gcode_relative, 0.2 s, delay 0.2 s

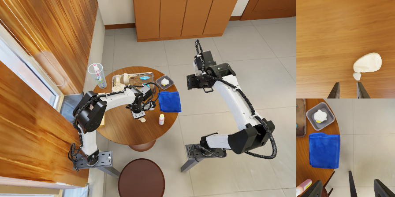R 284 -262 249, 47 0 -88, 0 -100 0, 69. L 234 56 34, 2 3 -100, -95 -30 -3, 23. Camera -193 2 900, 53 -2 -85, -7 -100 -3

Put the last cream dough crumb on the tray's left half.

T1 G91 G1 X0.0 Y0.0 Z0.0 A0.0 B0.0 C0.0 S69.5
T2 G91 G1 X0.6 Y-0.1 Z0.1 A-0.2 B-0.1 C0.1 S23.5
